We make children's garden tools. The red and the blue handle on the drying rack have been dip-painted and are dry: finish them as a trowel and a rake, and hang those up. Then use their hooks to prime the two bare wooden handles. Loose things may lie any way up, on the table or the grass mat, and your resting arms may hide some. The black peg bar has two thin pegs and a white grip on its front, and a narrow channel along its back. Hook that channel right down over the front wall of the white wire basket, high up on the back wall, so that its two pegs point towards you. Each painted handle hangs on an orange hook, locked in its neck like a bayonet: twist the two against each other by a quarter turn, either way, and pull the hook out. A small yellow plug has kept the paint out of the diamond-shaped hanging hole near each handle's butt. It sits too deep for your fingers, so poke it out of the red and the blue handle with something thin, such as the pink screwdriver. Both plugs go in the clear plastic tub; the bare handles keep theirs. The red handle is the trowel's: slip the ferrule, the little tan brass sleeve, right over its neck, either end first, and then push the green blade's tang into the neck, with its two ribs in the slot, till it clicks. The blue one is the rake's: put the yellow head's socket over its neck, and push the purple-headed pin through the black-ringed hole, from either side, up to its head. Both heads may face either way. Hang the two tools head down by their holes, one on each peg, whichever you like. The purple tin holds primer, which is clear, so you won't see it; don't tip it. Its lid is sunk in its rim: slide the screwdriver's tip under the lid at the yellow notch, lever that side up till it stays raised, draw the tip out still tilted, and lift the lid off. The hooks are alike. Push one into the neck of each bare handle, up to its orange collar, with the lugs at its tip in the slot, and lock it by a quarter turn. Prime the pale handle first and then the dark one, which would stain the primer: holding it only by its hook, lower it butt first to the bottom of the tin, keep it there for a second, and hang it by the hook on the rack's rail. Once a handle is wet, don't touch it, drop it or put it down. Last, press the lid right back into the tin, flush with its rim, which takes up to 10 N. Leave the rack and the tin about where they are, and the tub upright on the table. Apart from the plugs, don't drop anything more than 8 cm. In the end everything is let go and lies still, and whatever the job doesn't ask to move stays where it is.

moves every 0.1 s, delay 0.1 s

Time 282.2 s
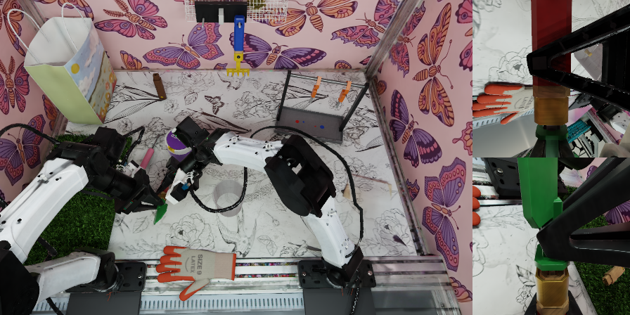C562 R455685321427544448433437539020 L457670310562578486571453553011

R500497496 L496506510502500503490
R500497496 L496505509503500503490
R500497497 L497503507503500503490
R500496497 L496502506503500503490
R500496497 L496502506503499503490
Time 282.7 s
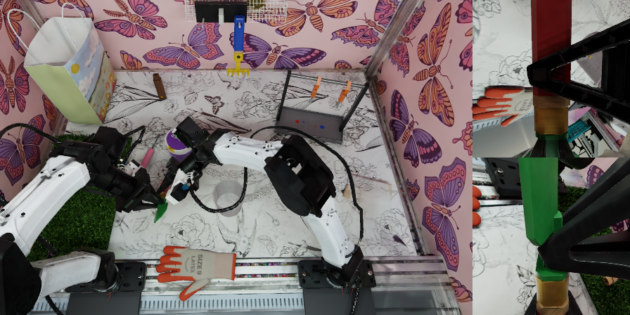C562 R455685321427544448433437540020 L457671311562577486571453553011

R500496497 L496502506503499503490
R500497497 L497502506503499503490
R500497497 L497502506503499502490
R500497497 L497502505503499502490
R500497497 L497502505503499502490
R500497497 L497502505502499502490
R499497497 L497502505502499502490
R499497497 L497502505502500502490
R499497497 L497502505502500502490
R500498497 L497502505502500502490
R500498497 L498502505502500502490
R500498497 L498502504502500502490
R500498498 L498502505502500502490
R500498497 L498502504
R500498497 L498502504
R500498498 L498501504502500502516
R500498498 L498502504502500502516
R500498500 L499500501501500501513
